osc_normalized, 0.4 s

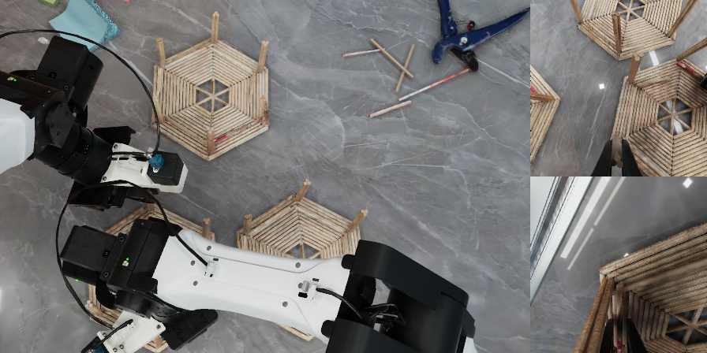R 127 62 25, -7 -4 -100, 80 59 -8, 13. L 274 102 80, -14 -57 -81, -96 26 -2, 10. Camera 0 2 875, 35 -6 -94, -2 -100 5

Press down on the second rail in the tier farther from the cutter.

[-0.004, 0.002, 0.005, 0.009, 0.007, 0.000, 0.73, 0.000, 0.000, 0.000, 0.000, 0.000, 0.000, 0.86]
